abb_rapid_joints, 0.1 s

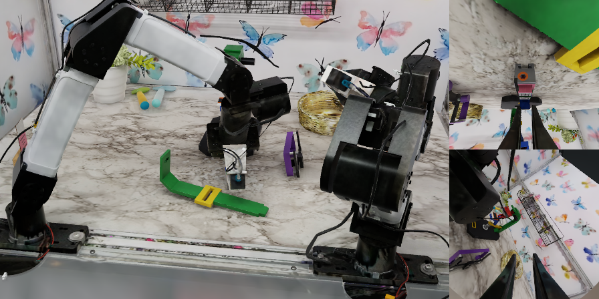R joints -21 40 12 34 -64 -53, 246 -234 246, 72 70 5, 33 -41 85, 25. L joints -64 120 88 -51 -29 104, 259 -29 53, 48 12 -87, -24 97 0, 13. Camera -722 -154 617, 87 12 -48, 14 -99 0
T_ROB_R: MoveAbsJ [-21.4,40.2,11.7,34.3,-64.4,-53.4], vmax, fine, tool0;
T_ROB_R: g_MoveTo 25.2;
T_ROB_L: MoveAbsJ [-64.0,119.7,87.6,-51.0,-28.7,103.9], vmax, fine, tool0;
T_ROB_L: g_MoveTo 13.0;

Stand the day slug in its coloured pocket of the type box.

T_ROB_R: g_MoveTo 24.6;
T_ROB_L: MoveAbsJ [-63.9,120.1,87.0,-49.8,-28.6,104.0], vmax, fine, tool0;
T_ROB_L: g_MoveTo 0.0;
